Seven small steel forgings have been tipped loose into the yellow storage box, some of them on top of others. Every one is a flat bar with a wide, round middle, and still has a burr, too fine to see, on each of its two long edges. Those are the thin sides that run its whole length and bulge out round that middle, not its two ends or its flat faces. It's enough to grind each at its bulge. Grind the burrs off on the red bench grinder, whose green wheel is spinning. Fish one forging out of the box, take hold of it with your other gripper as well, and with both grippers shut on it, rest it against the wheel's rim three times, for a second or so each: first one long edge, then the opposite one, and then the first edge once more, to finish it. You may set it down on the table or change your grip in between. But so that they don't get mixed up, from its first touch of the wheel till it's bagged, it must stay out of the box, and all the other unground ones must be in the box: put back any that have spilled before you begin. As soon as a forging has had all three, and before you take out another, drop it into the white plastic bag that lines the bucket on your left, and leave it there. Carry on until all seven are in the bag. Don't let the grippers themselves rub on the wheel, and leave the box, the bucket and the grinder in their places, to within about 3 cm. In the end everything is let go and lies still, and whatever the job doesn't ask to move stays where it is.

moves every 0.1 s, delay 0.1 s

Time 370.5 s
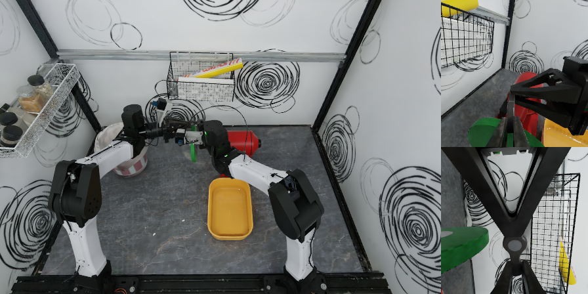C550 R481655410460515591509402519012 L472652408595507532533484407008

R496522500495498500490 L498522501493499502492
R497517499496498500490 L499516500494499502492
R498509499498498499490 L500509500496499501492
R499503499 L500503500
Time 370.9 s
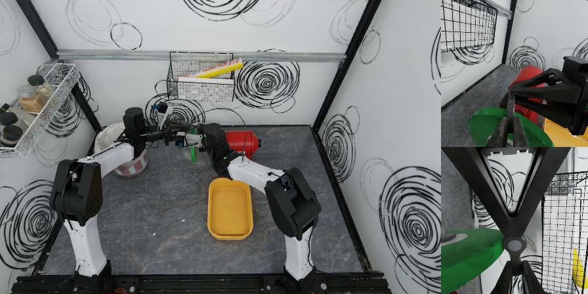C550 R481660410460517590510403523012 L472657408594509532533481408008

R499502499 L500502500
R499502499 L500502500
R499502499 L500502500
R499502499 L500502500
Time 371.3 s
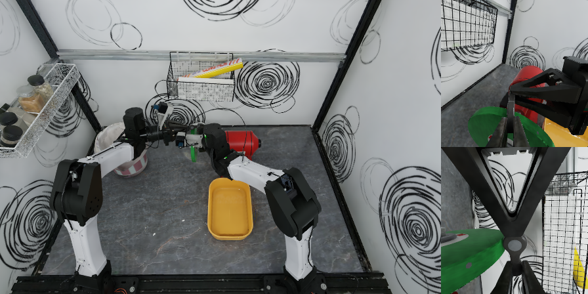C550 R481661410459517590510403523012 L472657408594510532534481408008

R499502499 L500502500
R499502499 L500502500
R499502499
R499502499
R499502499
R499502499
